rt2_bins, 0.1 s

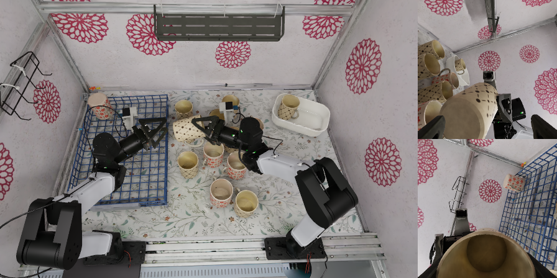R 362 17 241, 43 90 -3, 26 -15 -95, 77. L 345 130 267, 56 -83 6, -27 -11 96, 91. Camera -104 0 913, 52 -2 -85, -3 -100 1

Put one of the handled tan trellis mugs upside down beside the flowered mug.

0 130 128 128 131 130 126 155 127 125 128 126 128 127 0
